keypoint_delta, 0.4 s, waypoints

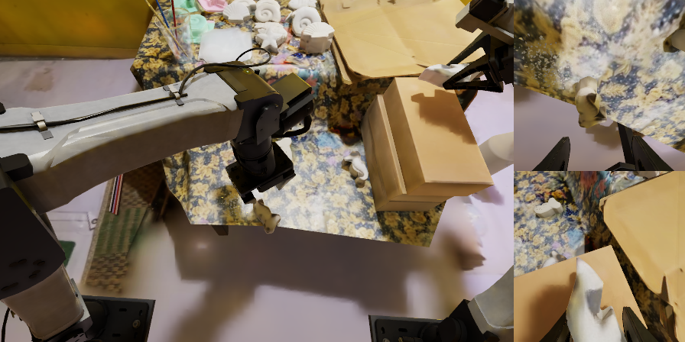R 347 345 362, -58 78 24, 38 -1 92, 43. L 4 466 185, 13 98 -14, 87 -5 49, 56. Camera 551, -2 90 44, 100 3 0

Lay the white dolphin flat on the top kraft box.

R497520509499497500492499491 L493517498496500482510491475
